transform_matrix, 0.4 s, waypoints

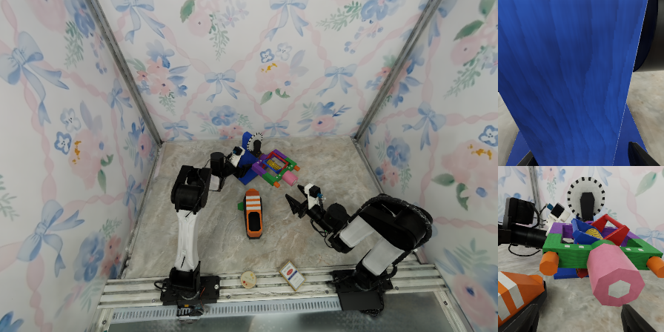R 300 -93 146, 81 59 0, 59 -81 -1, 66. L 533 96 69, 62 -74 -25, -77 -64 -2, 66. Camera -123 113 859, 62 -3 -78, -5 -100 1
right matrix: 0.009 0.587 0.809 0.300 -0.005 -0.809 0.587 -0.093 1.000 -0.009 -0.005 0.146; gripper: 0.066
left matrix: 0.151 -0.766 0.625 0.533 -0.203 -0.643 -0.739 0.096 0.967 -0.015 -0.253 0.069; gripper: 0.066

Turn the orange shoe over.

right matrix: -0.003 0.590 0.807 0.299 -0.012 -0.807 0.590 -0.093 1.000 -0.008 0.010 0.149
left matrix: 0.175 -0.746 0.642 0.537 -0.190 -0.666 -0.722 0.098 0.966 0.005 -0.258 0.070
